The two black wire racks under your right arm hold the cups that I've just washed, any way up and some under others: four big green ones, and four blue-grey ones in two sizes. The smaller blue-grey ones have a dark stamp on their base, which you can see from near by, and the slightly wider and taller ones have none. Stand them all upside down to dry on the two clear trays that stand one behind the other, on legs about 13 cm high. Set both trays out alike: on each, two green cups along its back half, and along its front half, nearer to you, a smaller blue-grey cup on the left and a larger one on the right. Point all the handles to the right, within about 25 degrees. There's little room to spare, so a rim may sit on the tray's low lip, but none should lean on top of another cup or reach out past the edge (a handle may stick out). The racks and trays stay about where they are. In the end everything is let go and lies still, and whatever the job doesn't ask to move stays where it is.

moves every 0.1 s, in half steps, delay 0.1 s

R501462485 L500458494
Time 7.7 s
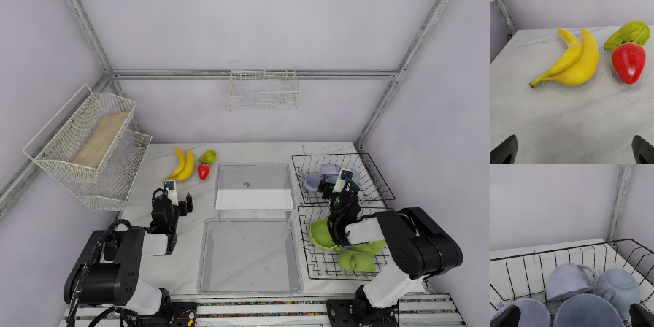C550 R594666375527510596596495473093 L432681364487538591599508511093

R500424470 L499418485
R501396458497500501500 L501374481
R502396454495498502500 L500354483
R503446458480498503500 L503386482494502500500
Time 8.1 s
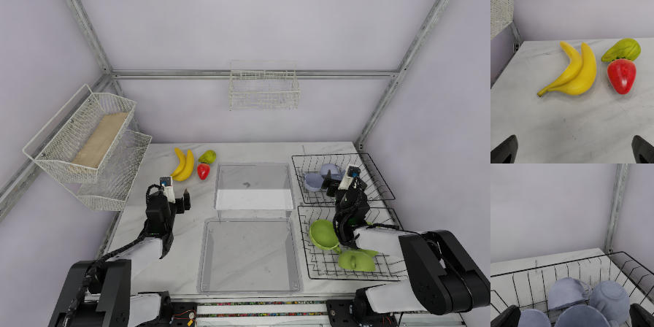C550 R594655372527507596596497473093 L432671361487537592599508511093

R501480468469498503500 L505424474485504499500
R500494477469498503500 L505454474481504499500
R500490470468496505500 L516454470483512500500
R502482460467496507500 L526440465487522501500
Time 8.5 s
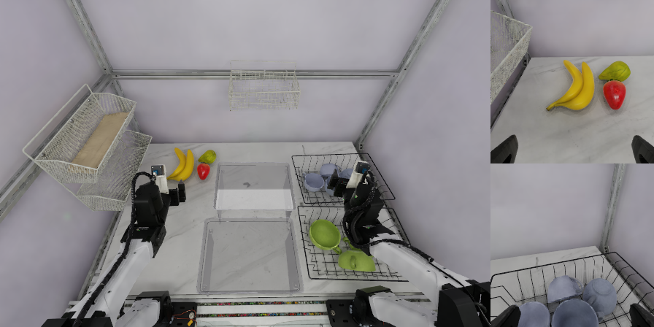C550 R595646365527514595596495474093 L432652359487535593599508511093

R505470453466496511500 L541434458489534502500
R509464446464496510500 L552438453489544502500
R511470440460496511500 L561452450487550501500
R509478435453494510500 L566462448484556503500
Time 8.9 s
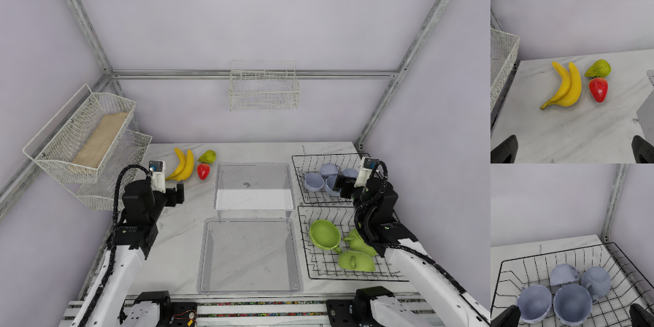C550 R595639358523529593597495478093 L437642353500540591600509497093

R507478428450494514500 L570464445484558503500
R506474421448494513500 L572458444487560501500
R505472412446494514500 L573454442487560501500
R504472408446492514500 L574454440489560502500
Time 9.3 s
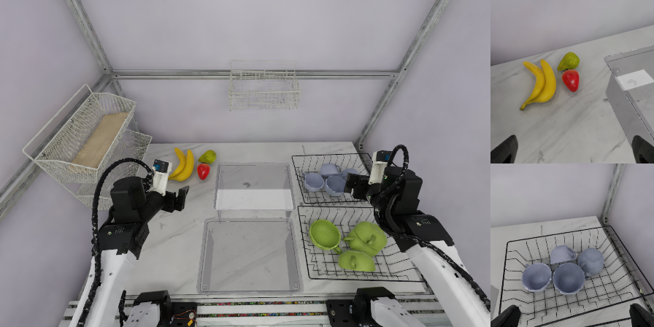C550 R597631350518548586598495482093 L445637346522548585595508471093

R504476403443492515500 L572454437489560500500
R503480401439492516500 L572462437487560500500
R497496422451492512500 L554476452487546500500
R496494419452490510500 L552476451487544500500
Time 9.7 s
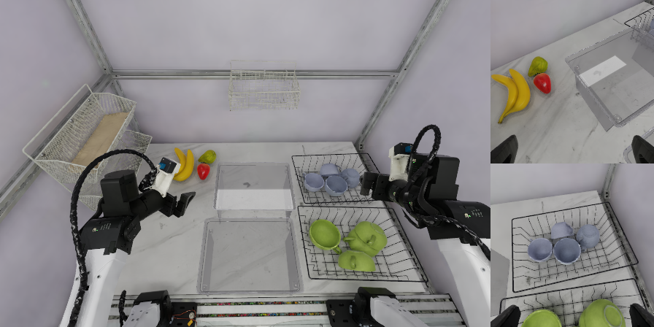C550 R599622339514566574599498483093 L454630339542552574585507447093

R496492413450488509500 L556472448489546500500
R499484427459490508500 L549472454492540497500
R494492447474492507500 L552468451492542497500
R490512458481494506500 L553472449492542497500
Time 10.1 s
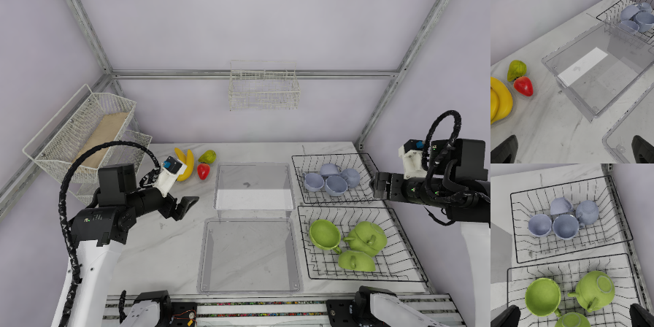C550 R600618332510578562599499486093 L459628336551556565576506435093

R491512471486496503500 L552468451492542497500
R495504483493498502500 L541476460495532496500
R498498489 L535478462495528496500
R498496493 L532480465493526495500
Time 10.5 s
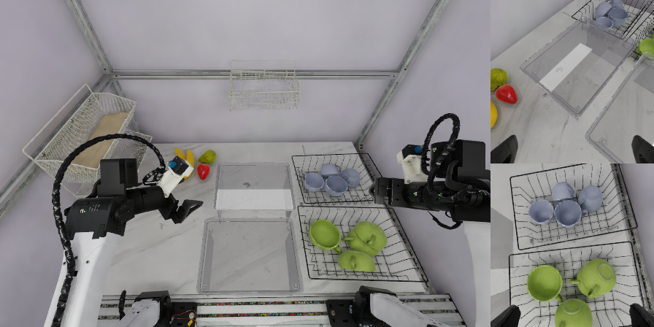C550 R599620327507583556599500488093 L465625331561559553564504423093

R498496493 L531476467495524496500
R498496493 L531478469496522494500
R498496493 L529480468496522494500
R498496493 L528478470496522494500
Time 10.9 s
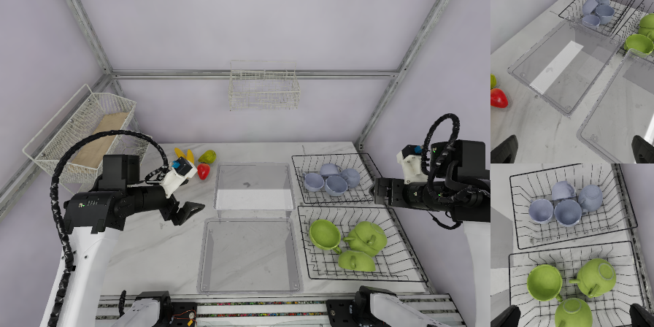C550 R599620327507583556599500488093 L467623329564560548558502419093

R498496493 L528478472496520494500
R498496493 L527480474498518495500
R498494495 L522482476498514493500
R500494496 L518484481498512493500
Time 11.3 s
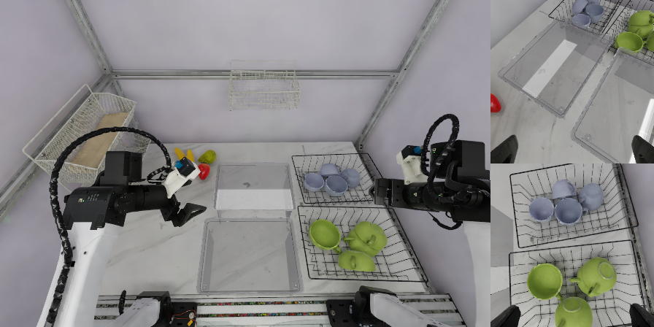C550 R599620327506583555599500488093 L469622326567562542553501415093

R501494498 L514484484498510493500
L514484484498510493500
L514482486500508494500
L514482486500508494500
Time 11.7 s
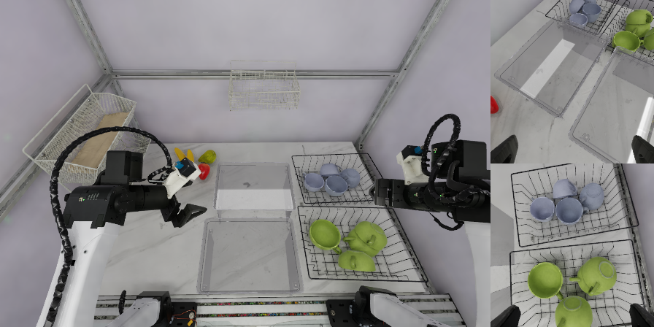C550 R598620326506583555599500488093 L470622326567562541552500414093

L514482486500508494500
L514482486500508494500
L514484486500508494500
L514484486500508494500
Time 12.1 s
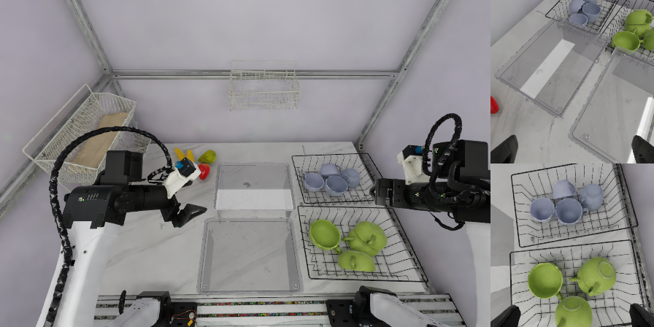C550 R599619326506583555599500488093 L470622326567562541552501414093

L514484486500508494500
L514484486500508494500
L514484486500508494500
L514484486500508494500
L510486489500506494500
L507492492500504496500
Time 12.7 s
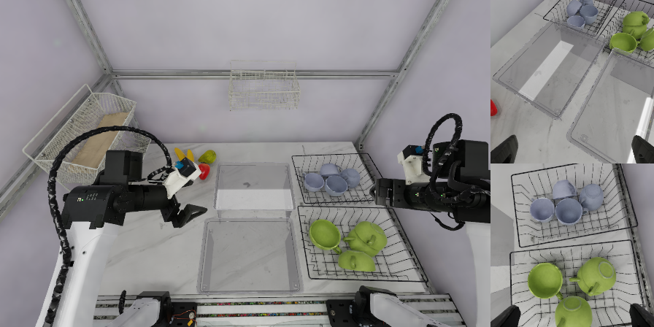C550 R599619326506583555599500488093 L470621325569561540550500413093

L504496495
L503498497
hold
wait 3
R485516518498496499460 L527508491497496497460
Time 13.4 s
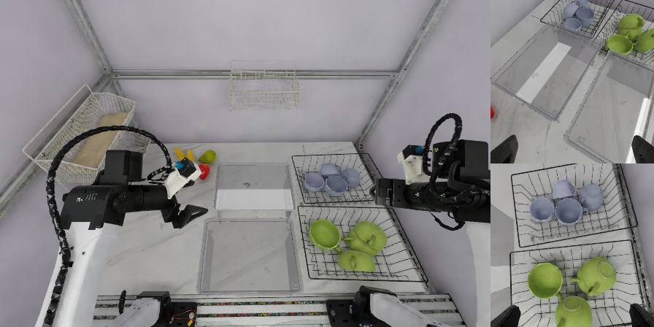C550 R599619326506583555599500488093 L471620324570560539549499413093

R472532536496492499460 L555520484494490493460
R469536542496492499460 L555524484493486495460
R470544551496494500477 L551528495493474495478
R471542555500496500486 L551528512493466495488
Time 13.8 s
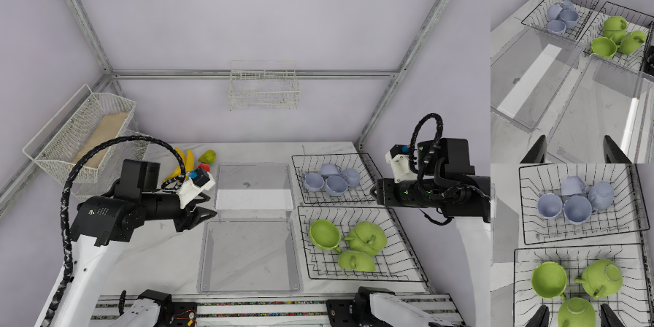C550 R594623329503585553600500495039 L481623318573559533545495411040

R470540553500496500500 L552532515493466495500
R469542555500496500500 L555530518493462495500
R471540555500496500500 L556524523496458494500
R468542557500496500500 L561524520498458493500
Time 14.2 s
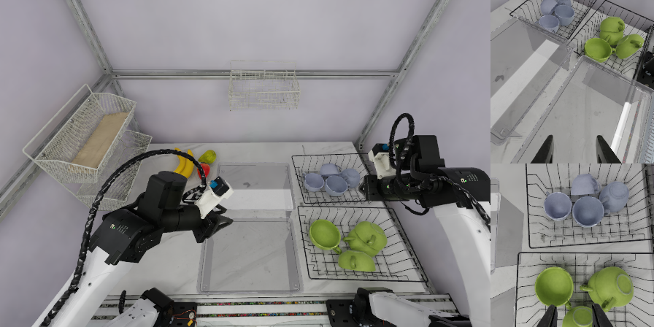C550 R590628335500586551600501499031 L490628314572561533548489413033

R478530541 L560524522499456491500
R488518526 L561522525500456489500
R497508514504504500500 L567522527499454487500
R499508508504504500500 L543514533502460490500
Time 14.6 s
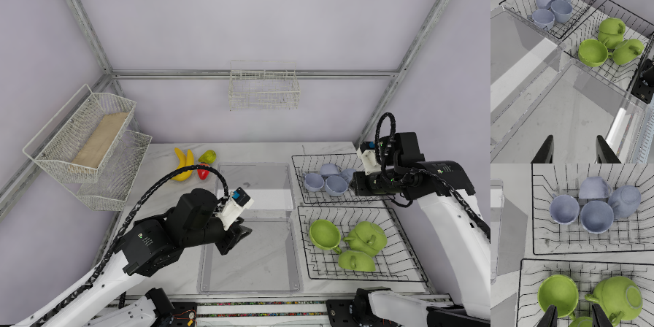C550 R586632341498587550600501503031 L504634309570562535556484419033

R498510506 L546512532502460488500
R499510504 L552512526500462487500
R499508502 L568520517500464487500
R499506502 L548518520500468489500
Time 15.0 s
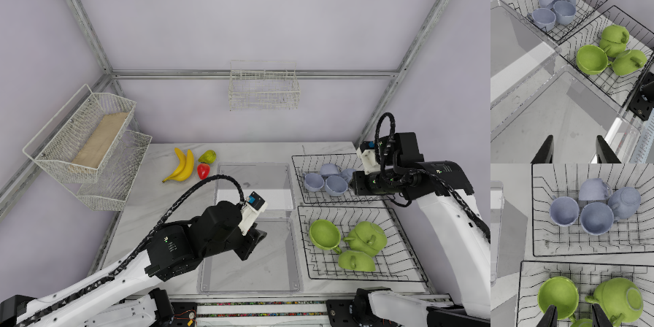C550 R586633342498586550600501502031 L514637308568562539563480425033

R499506502 L547516522500466487500
R499506502 L553512519501464485500
R499506502 L571520509501464485500
R499506502 L550512514502470488500
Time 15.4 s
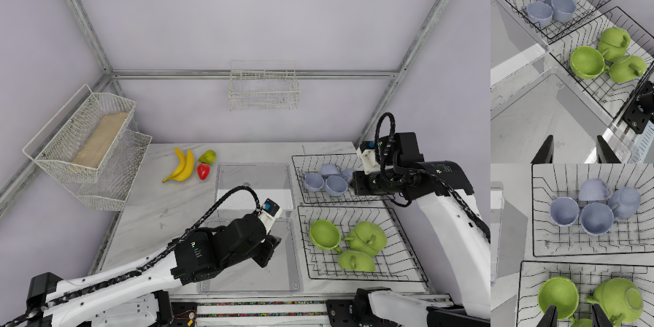C550 R586633342498586550600501502031 L524643305565563542568476431033

R497506501 L550502521502466484500
L556490521503466480500
L576496513501464479500
L557492513503470482500
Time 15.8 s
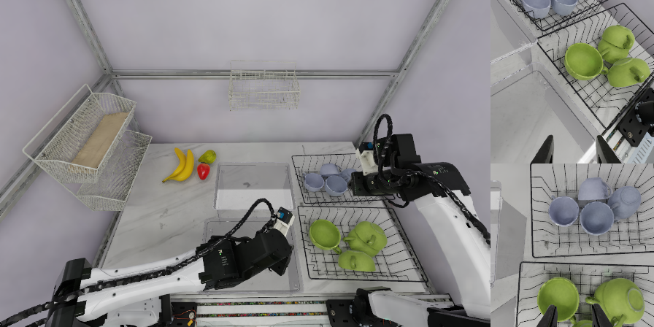C550 R586634342499586551600501501031 L533649303562565544573473437033

L556492516503468482500
L558490517503466480500
L578496510501466479500
L555498512502472484500
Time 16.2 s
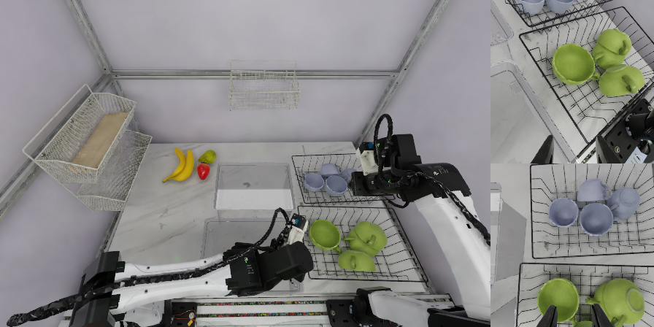C550 R586633342499586551600501501031 L542651301561564547576469443033

L553500513502470484500
L556496515502468484500
L576500507501468481500
L554502509503472486500
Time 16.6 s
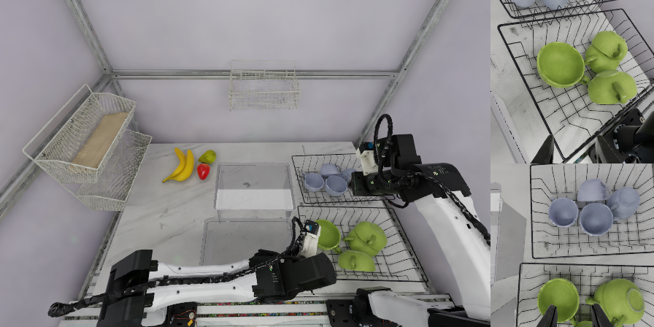C550 R586633342499586551600501501031 L554655297559564549579464451033

L550508510502472488500
L553504511501470485500
L564506507501468485500
L544512508502472490500
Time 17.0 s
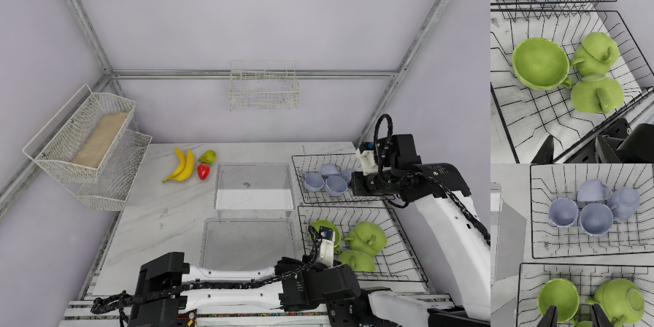C550 R586633342499586551600501501031 L563658295559563551581459457033

L530516511502474494500
L522510517504474495500
L525506518504476495500
L520510514505478498500
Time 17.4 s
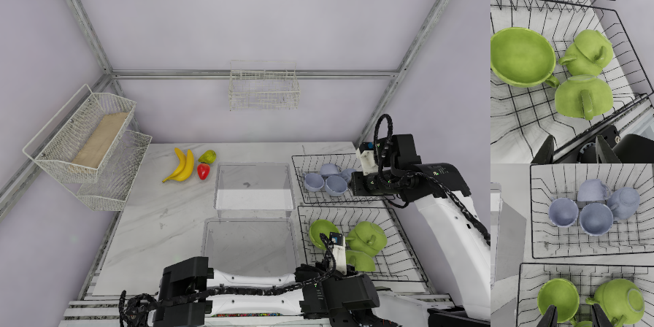C550 R586633342499586551600501501031 L573661293558562552582454465033

L513512516504480500500
L506510517506480500500
L504508518506482500500
L504506518509482499500
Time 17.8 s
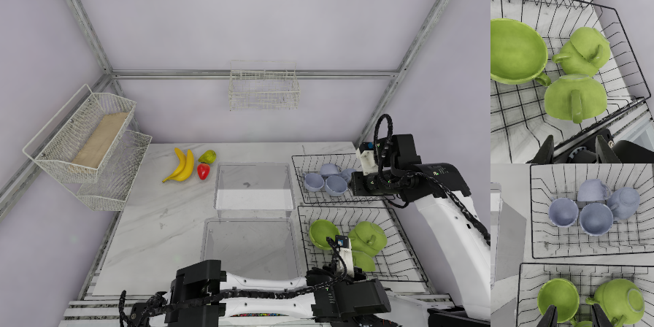C550 R586633342499586551600501501031 L577662291557563553582453468033

L505506517509482499500
L506506517509482499500
L499506519508484501500
L494502521508486501500
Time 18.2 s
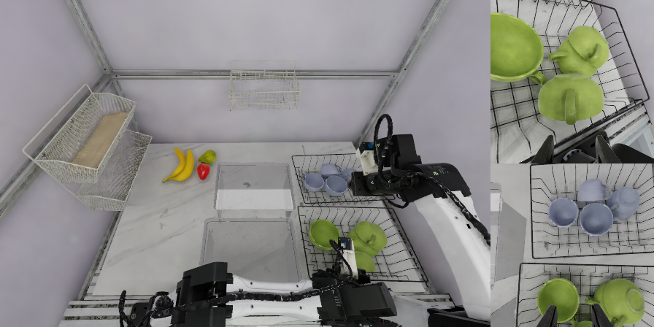C550 R586633342499586551600501501031 L580663291556563554582451471033

L489502524510486502500
L490500522510486502500
L492500523510486502500
L492500523510488502500
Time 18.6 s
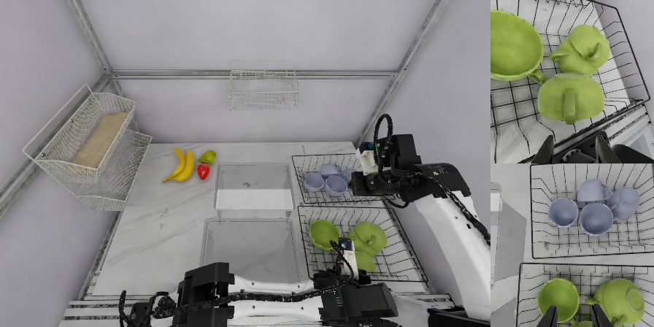C550 R586633342499586551600501501031 L580663291556563554583451472033

L492500523510488502500
L490502522510488502500
L490502522510488502500
L490502522510488502500
L490502522510488502500
L490502522510488502500
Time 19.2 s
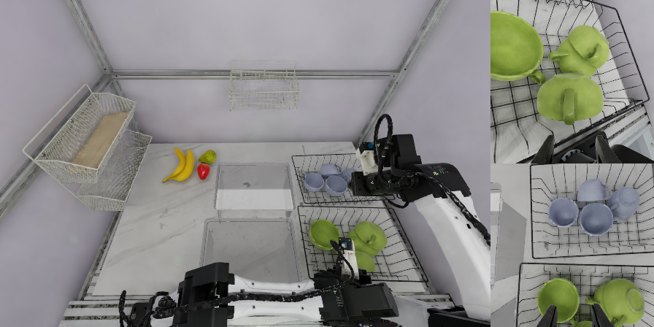C550 R586633342499586551600501501031 L580663291556563554583451472033

L490502520510488502500
L492504516508492501500
L496504511506494502500
L497502508
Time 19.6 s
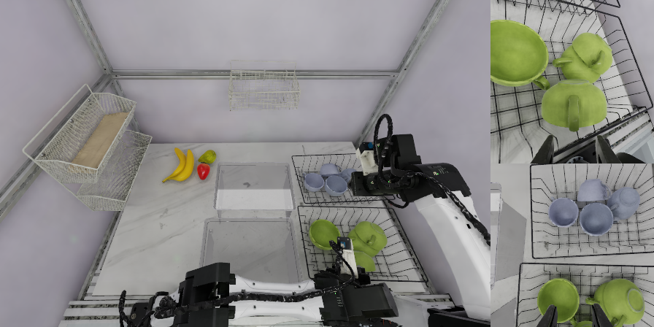C550 R586633342499586551600501501031 L579663292553561558584452473033

L497502508
L498502506
L498500506
L498500506
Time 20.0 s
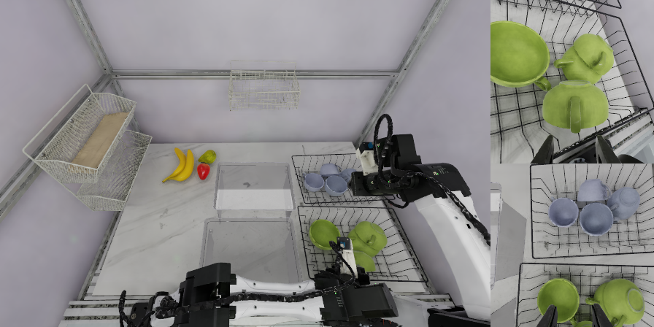C550 R586633342499586551600501501031 L579663293553561559584453474033

L498500506
L498500506
L499500504
hold
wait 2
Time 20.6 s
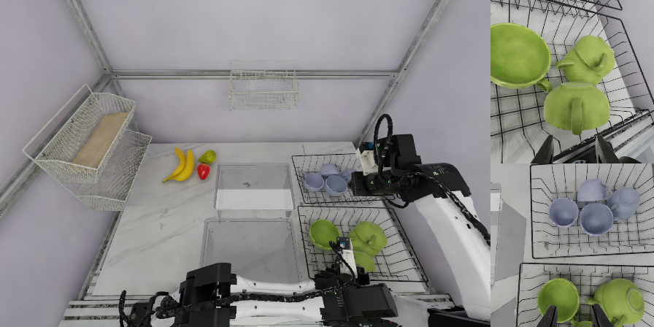C550 R586633342499586551600501501031 L579664293552561559584453474033

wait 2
L514508514501498496500
L524514522503498492500
L528516523503498492500
L527514525503500492500
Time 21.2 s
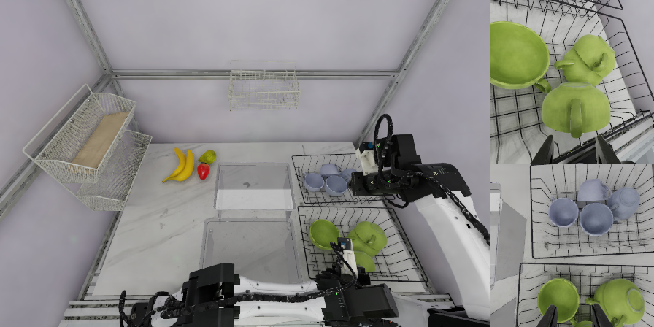C550 R586633342499586551600501501031 L581666293552561560584453474033

L525504531503498492500
L530498528502500490500
L530496522500502487500
L526500516501502492500
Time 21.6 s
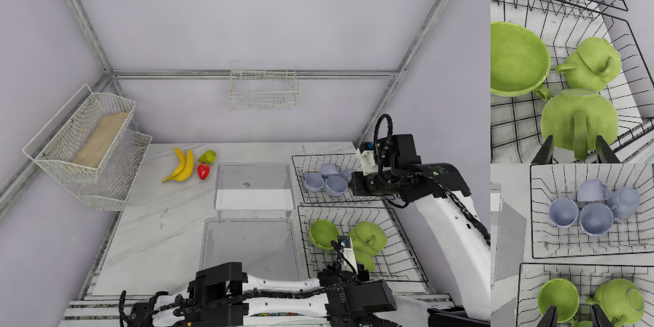C550 R586633342499586551600501501031 L582669297551560562585454475033

L529502519500502489500
L532506523500502489500
L536510524499502487500
L536510524499500487500
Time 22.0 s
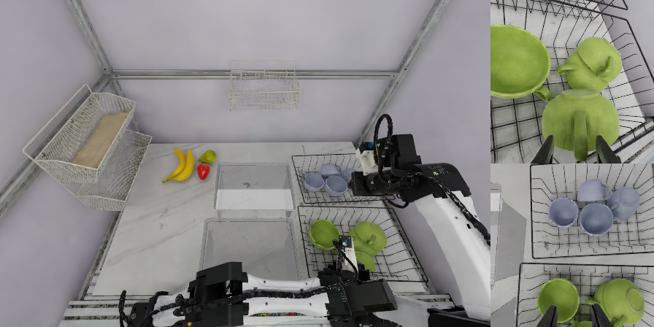C550 R586633342499586551600501501031 L582668297550560562586456473033

L536512524497500486500
L536512524495498483500
L537512522496498482500
L537512522496498482500
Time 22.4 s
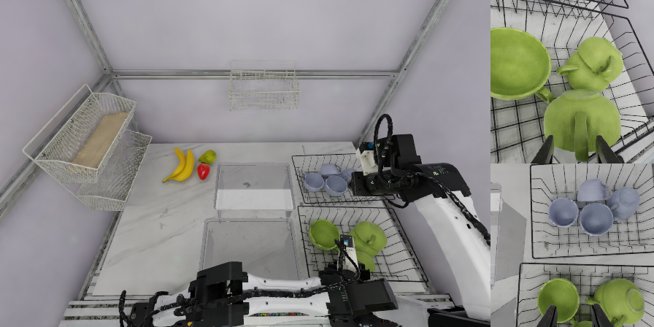C550 R586633342499586551600501501031 L583668297550561562586457472033

L532510518495500483500
L518500504495502490500
L515488499495504490500
L513488499496504492500
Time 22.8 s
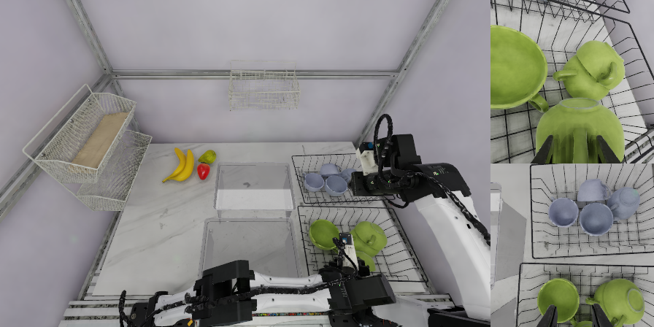C550 R586633342499586551600501501031 L585671300551559563585454474033

L511490500496504492500
L511490500496504492500
L511490500496504492500
L509492499496504494500
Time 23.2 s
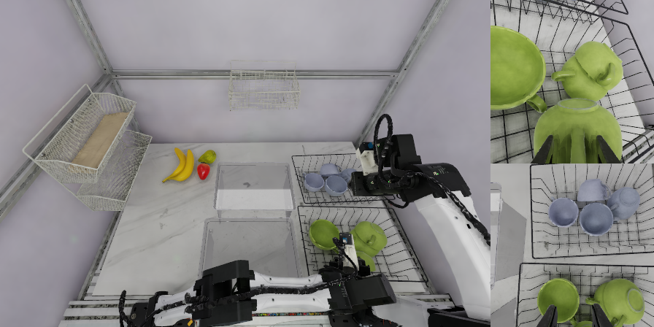C550 R586633342499586551600501501031 L586671300551558563585453474033

L509492499496504494500
L506494500496504494500
L506492500498502495500
L506494502
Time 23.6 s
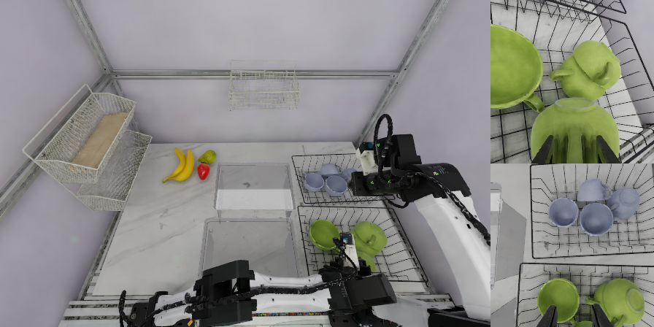C550 R586633342499586551600501501031 L586671300552558562584452474033

L504494501
L504494501
L504494501
L504494501
L504494501
L504494501
L501496503
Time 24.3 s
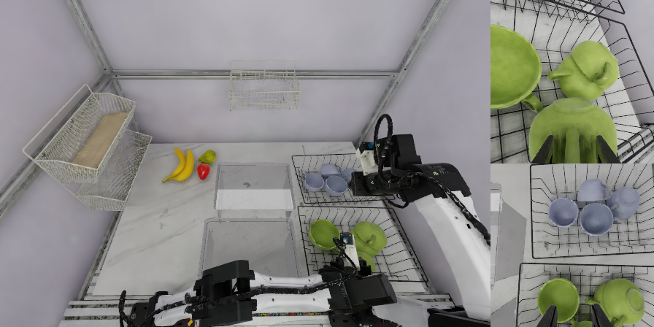C550 R586633342499586551600501501031 L587671300553558562583451474033

L501496503
L499496502
L499498504
L499498504
L499498504498500499467
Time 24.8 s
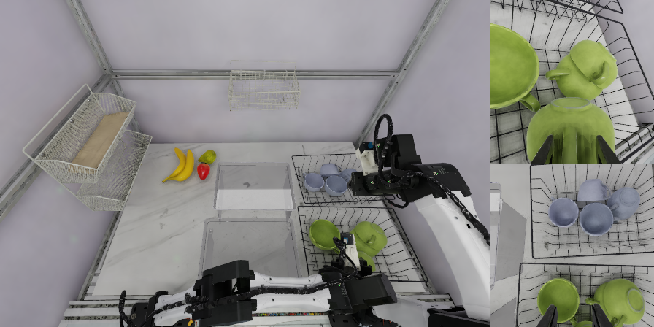C550 R586633342499586551600501501031 L587670300554558562583451474033

L499498504498500499467
L499498504498500499486
L499498504500500500489
L499496504500500500489
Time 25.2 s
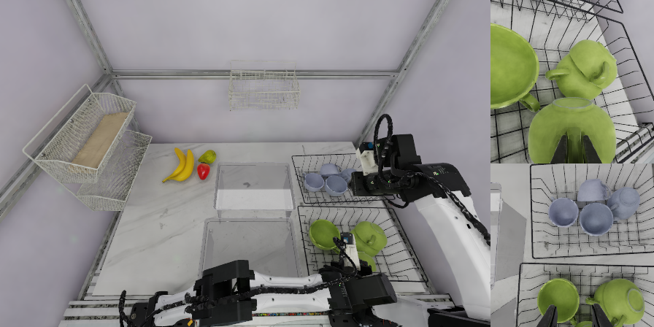C550 R586633342499586551600501501031 L587670300554558561583451474011

L499498504500500500489
L496468505
L494438504498500499490
L493430506
R484472492506490489512 L484402515494498493490
R467446486512480479512 L475378523490498488490
R454424481518472468507 L449358539481496482490
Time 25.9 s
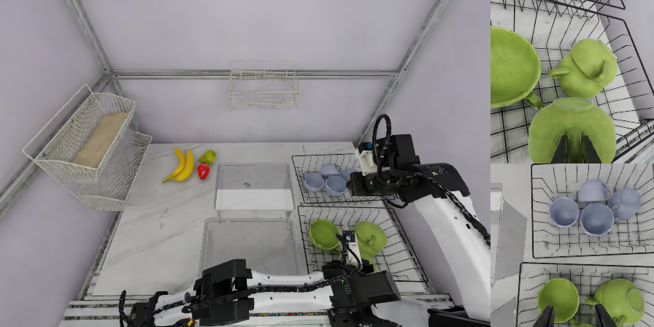C550 R584633342499586552600499504039 L586668300551562559585454474011

R476432485516480474500 L456360533485496477490
R485436482515482471500 L443342539481494472490
R492448482511484470500 L439358537479494471490
R481448482512480468500 L432380533473496475490
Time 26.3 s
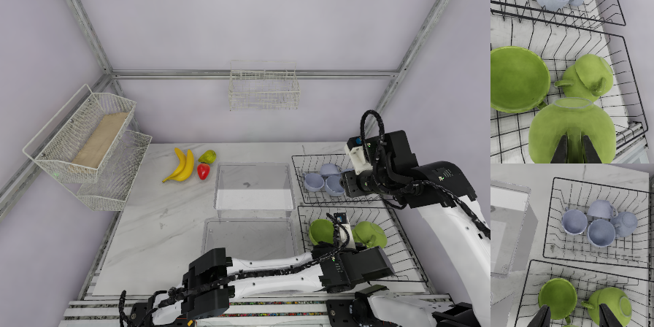C550 R577623340501581559598486518042 L579656306552566554584449481011

R480452484514480469500 L428396533470498476490
R483460487512484468500 L424408532470498478490
R483462487512484468500 L426414528468500477490
R483460489512484468500 L426414526469500476490
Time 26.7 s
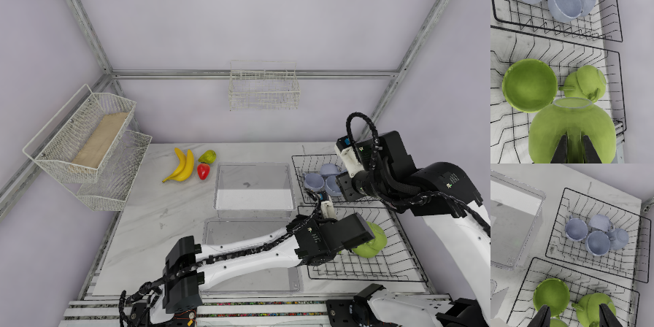C550 R570617336502577564592473529042 L568645313555570546581441493011

R484462492512484468500 L427416524469502474490
R484466492512484468500 L425418523467502473490
R484470492512484468500 L426420522467502473490
R482472491513484466500 L426424522467502473490
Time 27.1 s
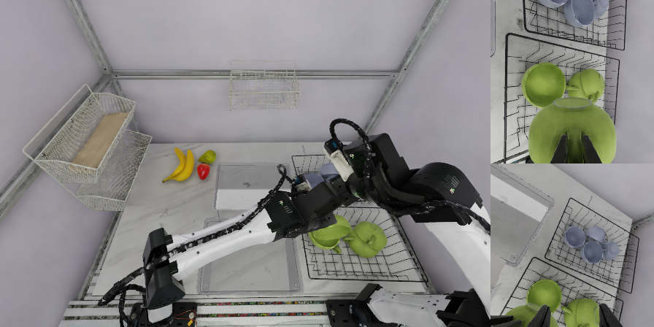C550 R564612334503572569583460538042 L556639321558573536577436506011

R481474493514484467500 L427430518467504473490
R481474493514484467500 L428436516467506473490
R481478493514484467500 L429442514467506473490
R481478495514484467500 L429446512465506472490
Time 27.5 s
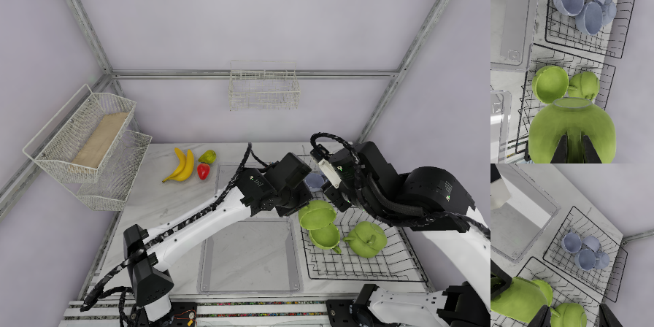C550 R559610331503568573571447546042 L544634330562574527571433520011

R481480495514484469500 L433450509468508471490
R481482495512484468500 L433454507466508470490
R479484494514484467500 L432458505466510470490
R479486494514484467500 L435460502468510471490
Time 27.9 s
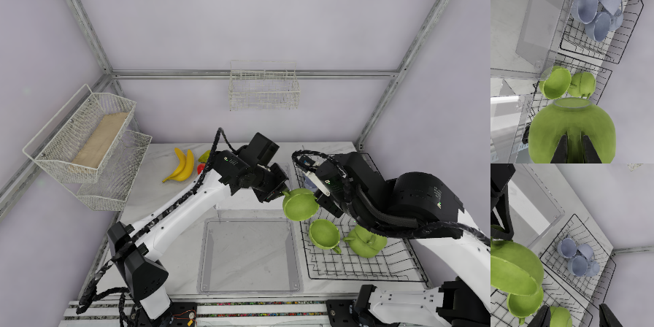C550 R553609329502564577558436551042 L531633338566573517565433536011

R473494492516480463500 L462458486479514475490
R467500492515478459500 L490458471489516479490
R463510491514476456500 L508458462496516482490
R463514495515478459500 L514458462498516482490
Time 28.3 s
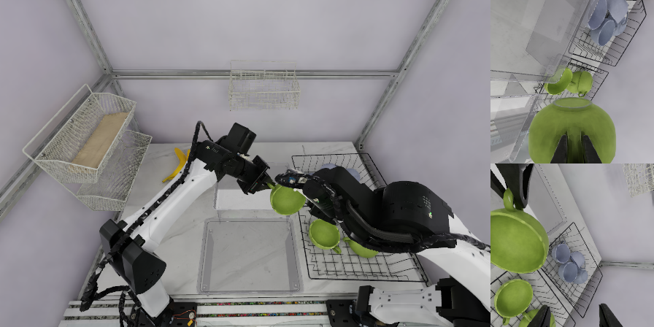C550 R548608326500560580543427554042 L523633342569571511560434545011

R470514500513482464500 L512460468502514484490
R478508502513486471500 L511460470502512484490
R481504506513490477500 L511460470503512486490
R483506505511492481500 L510462472503512486490
